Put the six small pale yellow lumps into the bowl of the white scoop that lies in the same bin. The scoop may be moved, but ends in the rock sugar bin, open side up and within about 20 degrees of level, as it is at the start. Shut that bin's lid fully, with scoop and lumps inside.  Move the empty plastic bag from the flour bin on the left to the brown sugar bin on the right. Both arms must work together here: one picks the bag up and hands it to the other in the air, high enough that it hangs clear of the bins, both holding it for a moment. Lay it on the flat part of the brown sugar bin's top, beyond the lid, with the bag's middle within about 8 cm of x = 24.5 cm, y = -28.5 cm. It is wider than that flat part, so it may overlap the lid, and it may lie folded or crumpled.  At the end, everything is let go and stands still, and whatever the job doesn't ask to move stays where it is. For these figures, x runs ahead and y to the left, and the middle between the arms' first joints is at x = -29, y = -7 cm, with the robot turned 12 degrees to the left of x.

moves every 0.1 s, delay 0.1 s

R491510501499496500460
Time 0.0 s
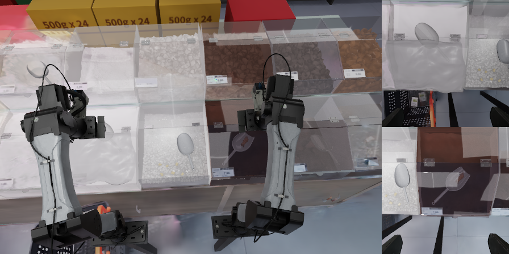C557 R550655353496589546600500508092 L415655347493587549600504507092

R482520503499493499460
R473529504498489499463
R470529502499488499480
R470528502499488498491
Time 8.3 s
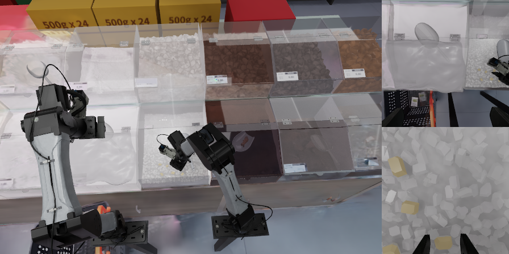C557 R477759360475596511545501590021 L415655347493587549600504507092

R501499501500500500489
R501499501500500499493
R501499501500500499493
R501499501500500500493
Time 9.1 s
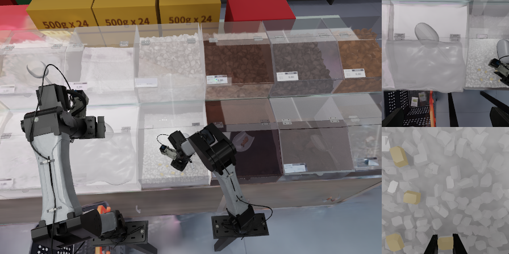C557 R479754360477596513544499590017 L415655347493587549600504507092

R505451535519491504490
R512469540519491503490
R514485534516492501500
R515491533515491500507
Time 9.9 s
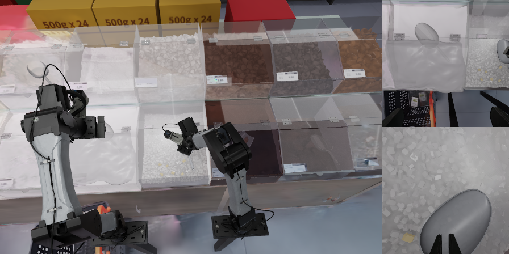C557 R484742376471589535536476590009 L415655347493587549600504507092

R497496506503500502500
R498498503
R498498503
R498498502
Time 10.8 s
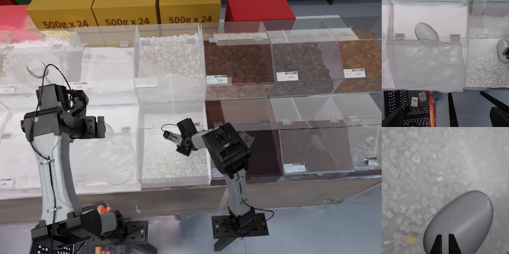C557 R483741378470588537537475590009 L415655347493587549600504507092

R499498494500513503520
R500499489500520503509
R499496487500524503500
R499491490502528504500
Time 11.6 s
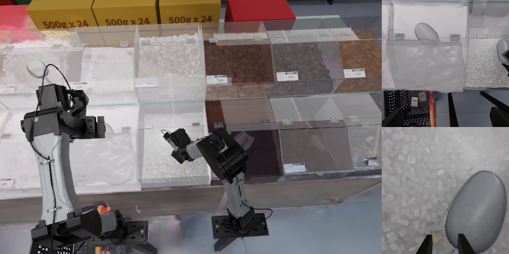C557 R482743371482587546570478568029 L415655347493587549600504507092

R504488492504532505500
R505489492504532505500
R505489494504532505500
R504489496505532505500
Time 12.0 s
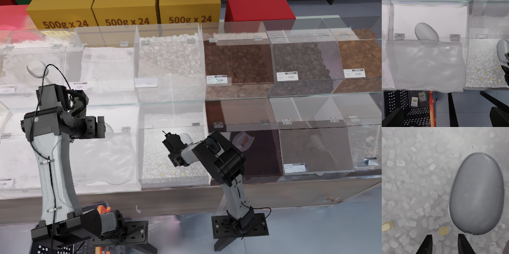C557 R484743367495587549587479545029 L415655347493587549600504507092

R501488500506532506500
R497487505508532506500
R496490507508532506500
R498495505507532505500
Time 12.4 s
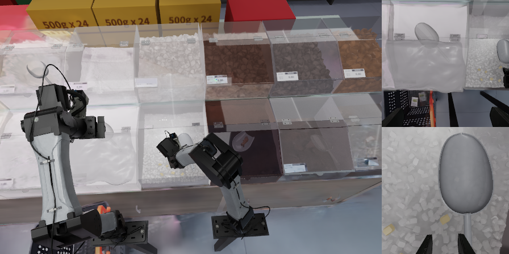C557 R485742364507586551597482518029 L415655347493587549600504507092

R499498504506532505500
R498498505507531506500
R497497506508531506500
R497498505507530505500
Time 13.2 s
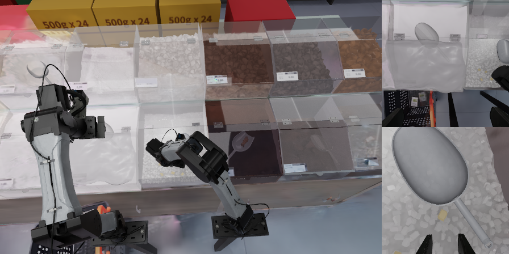C557 R486745363530586541591487461029 L415655347493587549600504507092

R498508507508529505500
R498506507507521504500
R499505507507516503500
R500504508505513502500
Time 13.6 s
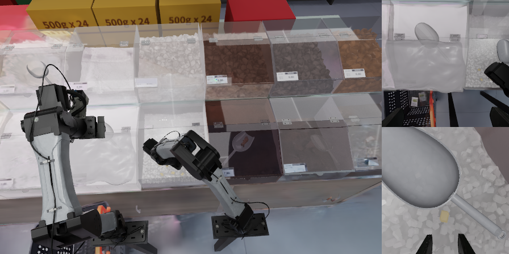C557 R486748363536586537580492441029 L415655347493587549600504507092

R501505508504511501500
R501506507503510500500
R502506506503510500500
R502507507503510501500
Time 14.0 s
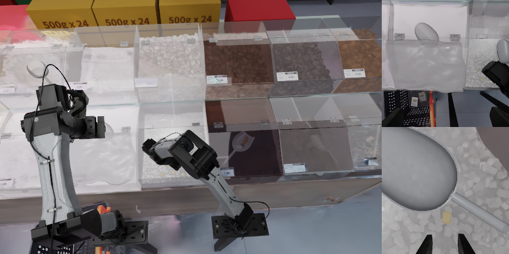C557 R486750364538586535574494433029 L415655347493587549600504507092

R502504507502508500500
R502502506502506500500
R501500505502504500500
R500499505
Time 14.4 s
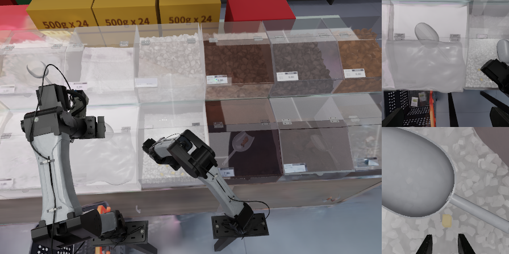C557 R487752364539586534570496429029 L415655347493587549600504507092

R500499505
R501499505
R502499504
R502499502
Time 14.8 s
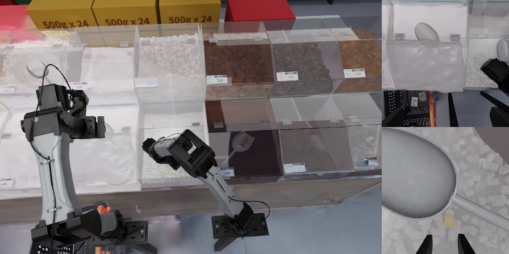C557 R486751365539586533569496428029 L415655347493587549600504507092

hold
hold
hold
R503505501
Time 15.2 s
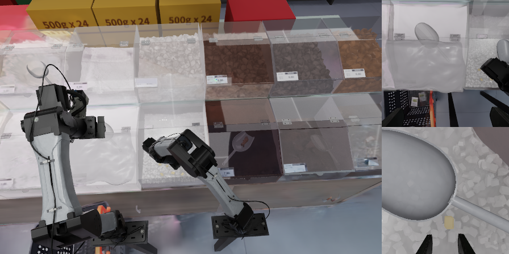C557 R487751365540585534569496428029 L415655347493587549600504507092

R506510501
R508513500499499499500
R510513498
R511513496498498498500
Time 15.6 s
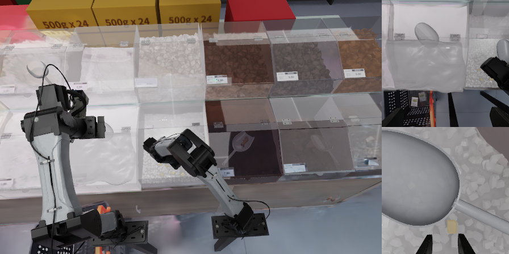C557 R487753367539585534568498427029 L415655347493587549600504507092

R511513494497498498500
R510511493497498498500
R509511493497498498500
R507512493498498498500
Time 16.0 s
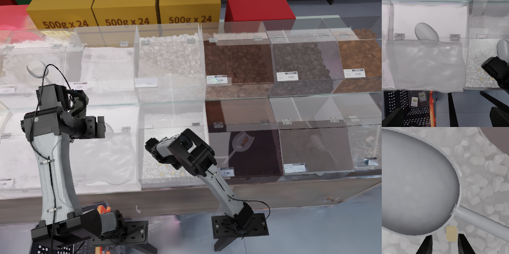C557 R488756367539585535569498427029 L415655347493587549600504507092

R507512493497498498500
R507510493497498498500
R507507493498498498500
R506506494498498498500
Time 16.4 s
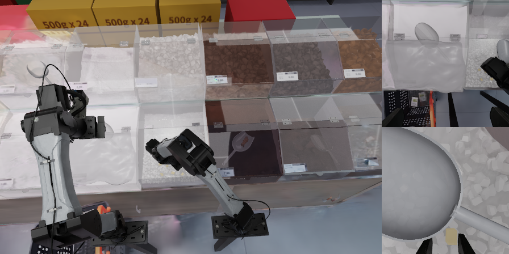C557 R488757367539585535569498427029 L415655347493587549600504507092

R507505493498498498500
R506505494498498498500
R505503495
R502501498
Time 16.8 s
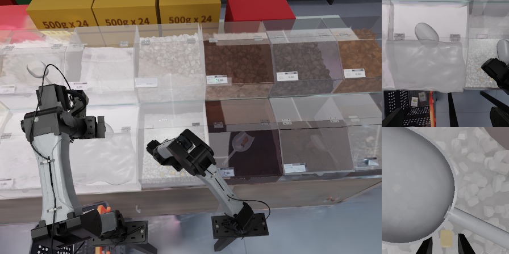C557 R489758366540585534569496428029 L415655347493587549600504507092

hold
hold
hold
hold
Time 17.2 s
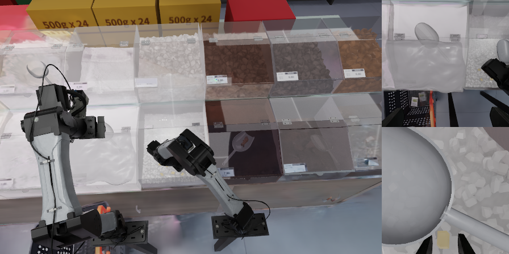C557 R490759365540585534570495429029 L415655347493587549600504507092

R500499500500501500479
R500499500500501500479
R499499500500500500492
hold
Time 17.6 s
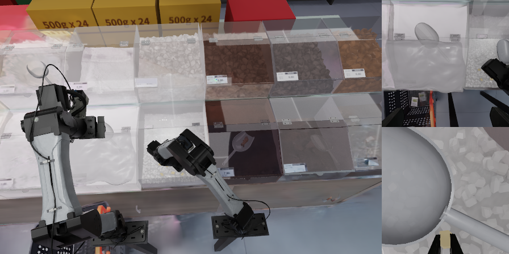C557 R490759365540585534570495429012 L415655347493587549600504507092

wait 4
R496483499500495499500
R493468497500490498500
R491457497500484496500
R486449499502480497500
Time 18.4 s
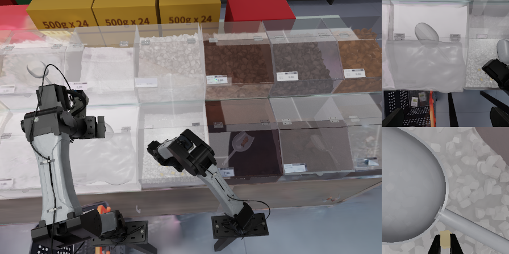C557 R490754364541585534574492433012 L415655347493587549600504507092

R488459500501476495500
R494472500500474493500
R498483501499472492500
R497485501499471491500
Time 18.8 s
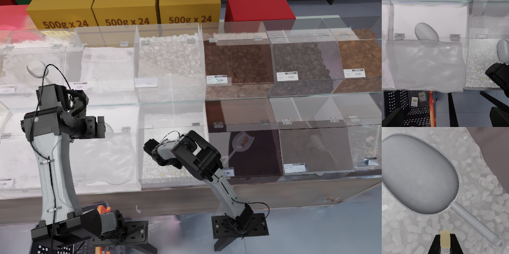C557 R488746365535583544587489451012 L415655347493587549600504507092

R496484501499471491500
R495483501499471491500
R496484502499471491500
R496484502499470491500
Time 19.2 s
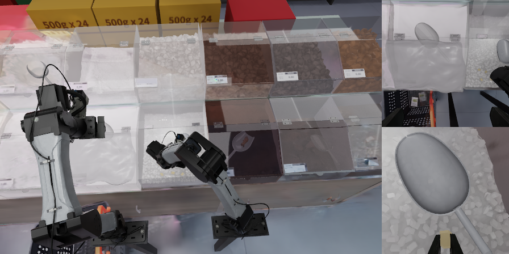C557 R487744366528581552595482476012 L415655347493587549600504507092

R496485502498470490500
R497486502498470490500
R497487504498471491500
R497489504497471491500
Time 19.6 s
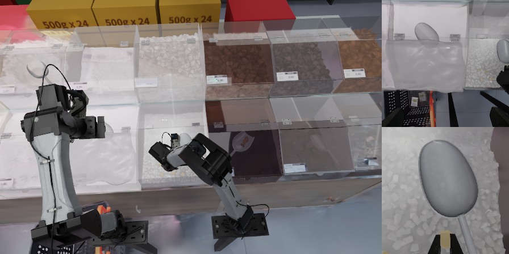C557 R486742367519578559596473504012 L415655347493587549600504507092

R499490509497471492500
R499492512497470492500
R499493515497470492500
R498494515497469492500
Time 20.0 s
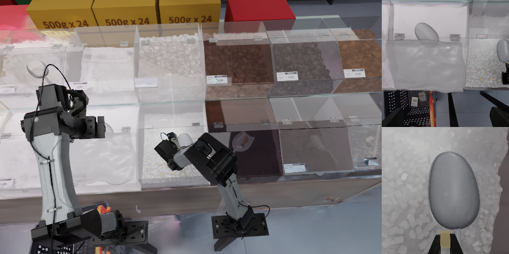C557 R486742371510578562590465528012 L415655347493587549600504507092

R497494516497469492500
R497493515497468492500
R495493516497468493500
R495493515497467494500
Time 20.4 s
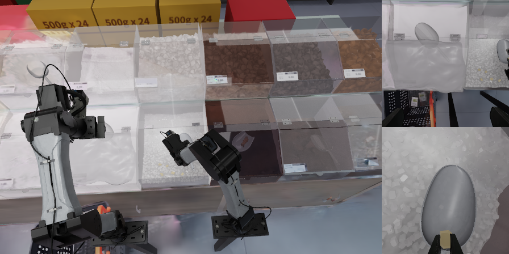C557 R488742377502579562575458551012 L415655347493587549600504507092

R493493516498467495500
R491492517499467495500
R489493518499467496500
R487493521500467497500
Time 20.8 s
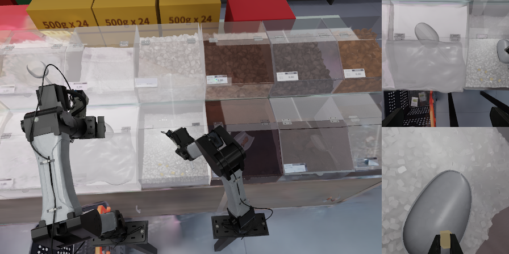C557 R490743381494581558558455568012 L415655347493587549600504507092

R486501518500470498500
R486510510499474498500
R486514504499479499500
R486510505500482500500
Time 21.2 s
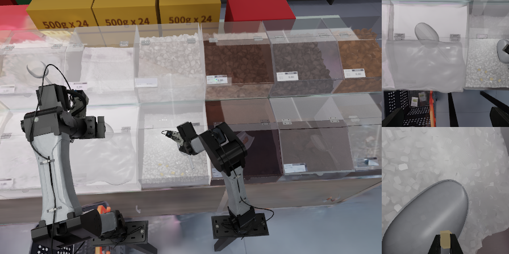C557 R490746385485583554535454582012 L415655347493587549600504507092

R487504507501487502500
R489502507501491503500
R489502506501493504500
R490503505501495504500
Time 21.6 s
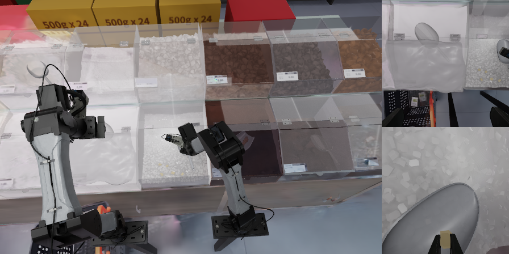C557 R489749385482583552527453584012 L415655347493587549600504507092

R490503505500496504500
R491503504500497504500
R491500505500497505500
R491498505501497505500
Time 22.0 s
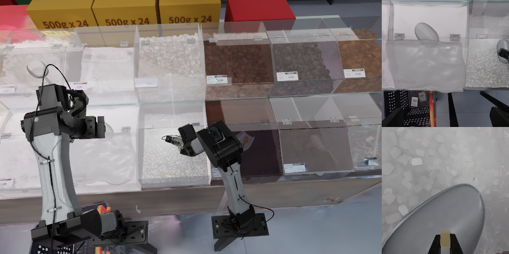C557 R489751385482583552526453584012 L415655347493587549600504507092

R491496505501497505500
R491497504500497504500
R492498503500497504500
R492497504500497504500
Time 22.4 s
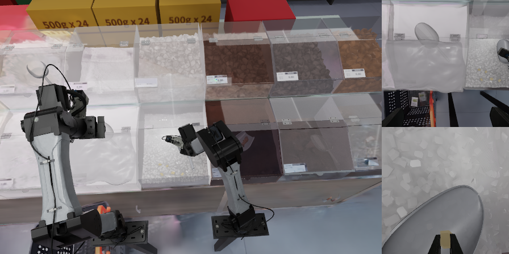C557 R488751386481583552526453584012 L415655347493587549600504507092

R493498503500498504500
R495497503500498503500
R496499502
R498499501
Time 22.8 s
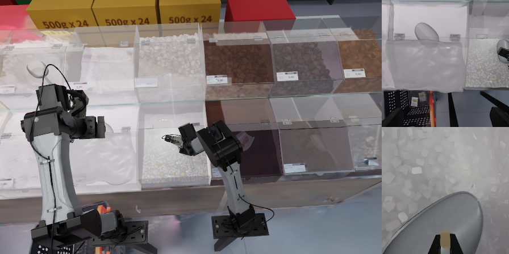C557 R487750386477582552526454585012 L415655347493587549600504507092

hold
hold
hold
R500484499499501499517
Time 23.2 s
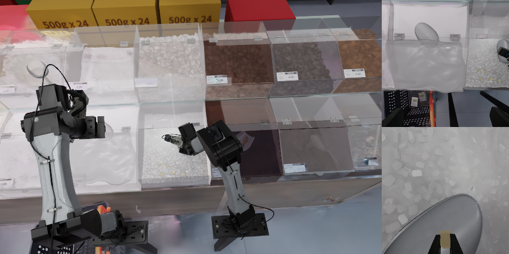C557 R486750386476582552526454585012 L415655347493587549600504507092

R499469498499501499517
R490464490495506501510
R478461487493510503500
R471470481490514503500
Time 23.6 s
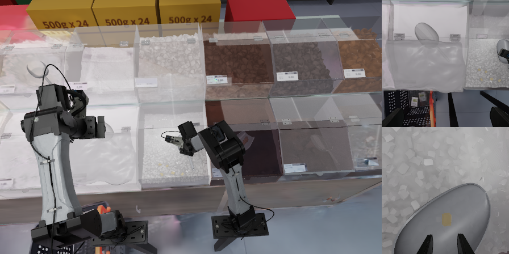C557 R487747381482589541527464589028 L415655347493587549600504507092

R469479475488516503500
R471483474487518503500
R472484475487519503500
R472486474486519503500
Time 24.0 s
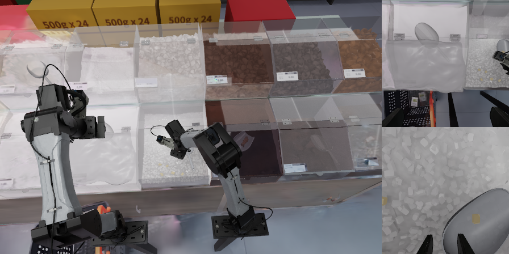C557 R478744370487596525538481591028 L415655347493587549600504507092

R472491472485519502500
R471497469483519502500
R471501466482518502500
R471502464481518502500
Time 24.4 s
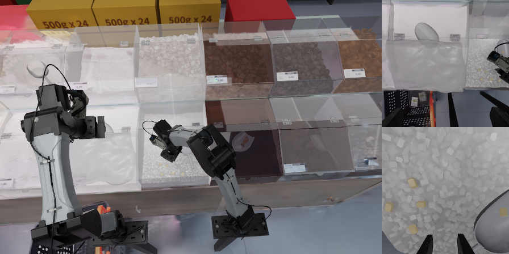C557 R471741361491599509552496585028 L415655347493587549600504507092

R471501464481518502500
R473508467480517502500
R475514469480517501500
R484513477485513501500
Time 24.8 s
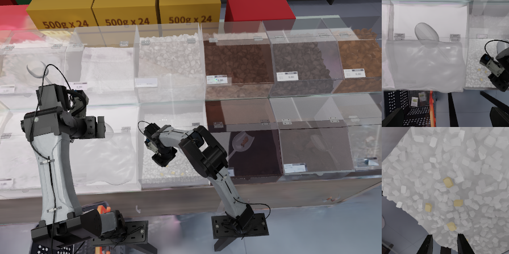C557 R463744352491599491565513575028 L415655347493587549600504507092

R489515484489510501500
R492515489491507501500
R494518491492506500500
R497517492492505499500
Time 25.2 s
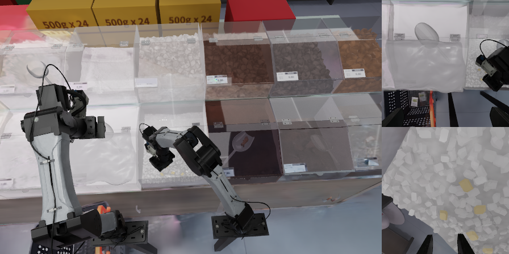C557 R461750348490598481571521568028 L415655347493587549600504507092

R497513494494505500500
R497508496496504500500
R498507496497503500500
R498508497
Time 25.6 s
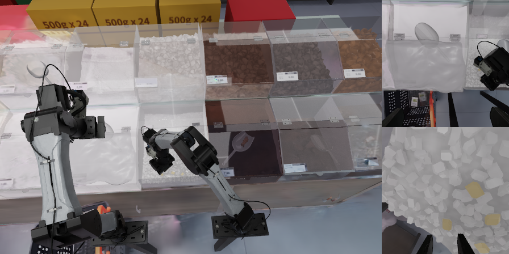C557 R461753347489597477573524564028 L415655347493587549600504507092

R498510498
R499509498
R500508498
R500505498
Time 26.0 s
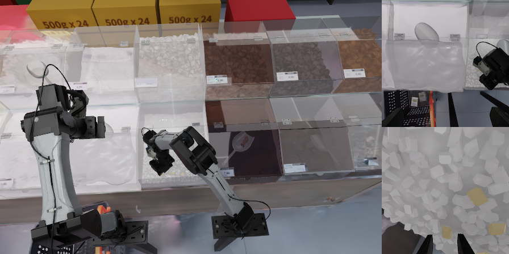C557 R460756347489596476573524564028 L415655347493587549600504507092

R500504498
R500503498
R500503498
R500502498
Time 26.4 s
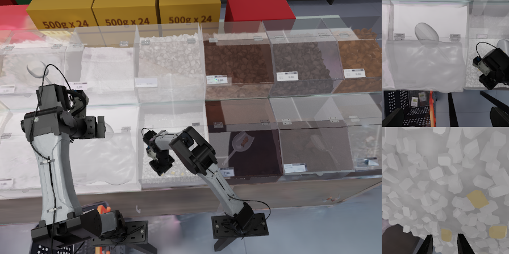C557 R460756347489596476573524564028 L415655347493587549600504507092

R500502498
R500501498
R500502498
R501501498
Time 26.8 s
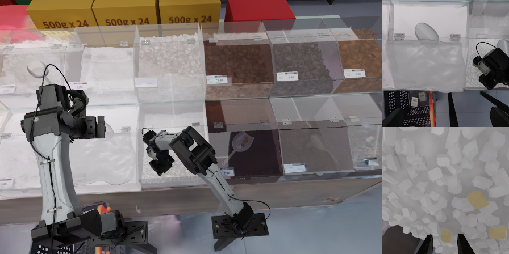C557 R460756347489596476574524563028 L415655347493587549600504507092

R501501499
hold
hold
R501500499500499500479
R501500499500499500479
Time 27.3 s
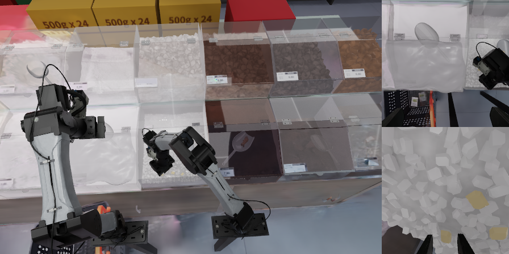C557 R460757347489596476574524563016 L415655347493587549600504507092

R501500499500499500492
hold
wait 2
R501484500504496499500
R501467500508491498500
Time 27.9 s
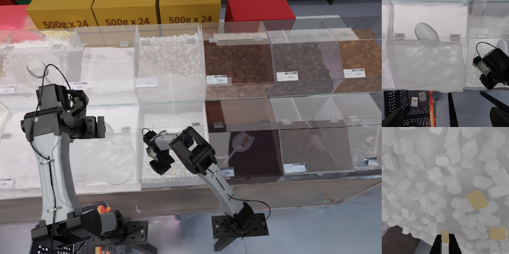C557 R460757347489596476574524563009 L415655347493587549600504507092

R507456508514486497500
R507448517519482499500
R514458528522480499500
R523473531522479496500
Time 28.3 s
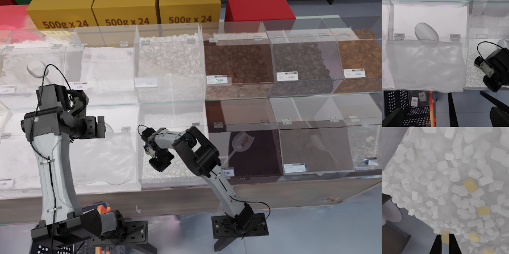C557 R461745350491599487564516575009 L415655347493587549600504507092

R531486534521479494500
R534489539521479494500
R535487542522479494500
R533484541522478495500
